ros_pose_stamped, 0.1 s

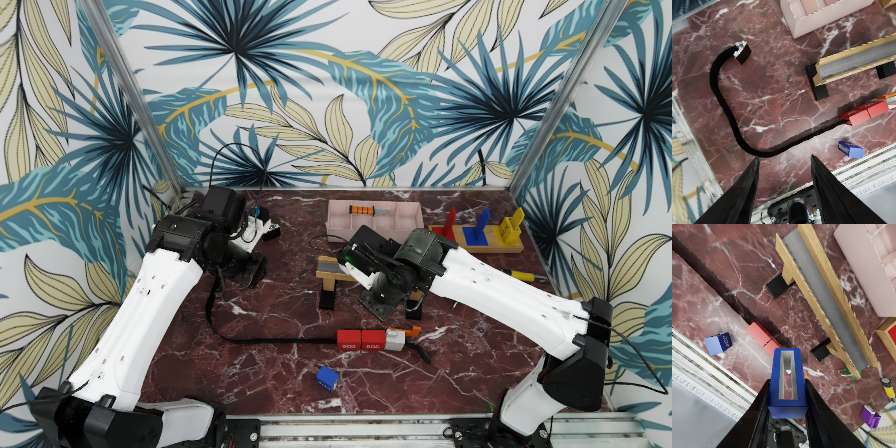R 217 -41 210, 25 9 -96, 74 -66 13, 30. L 268 221 246, 36 -16 -92, -43 -90 -1, 52. Camera -116 55 865, 63 -1 -77, -1 -100 1
right_pose: {position: {x: 0.2171, y: -0.0406, z: 0.2099}, orientation: {x: 0.902, y: 0.410, z: 0.136, w: 0.010}}
right_gripper: {position: 0.0299}
left_pose: {position: {x: 0.2681, y: 0.2210, z: 0.2463}, orientation: {x: 0.955, y: -0.217, z: 0.196, w: 0.042}}
left_gripper: {position: 0.0519}

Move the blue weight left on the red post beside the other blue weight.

right_pose: {position: {x: 0.1712, y: -0.0471, z: 0.1743}, orientation: {x: 0.898, y: 0.436, z: 0.009, w: 0.053}}
right_gripper: {position: 0.0000}
left_pose: {position: {x: 0.2680, y: 0.2211, z: 0.2462}, orientation: {x: 0.955, y: -0.217, z: 0.196, w: 0.042}}
left_gripper: {position: 0.0518}
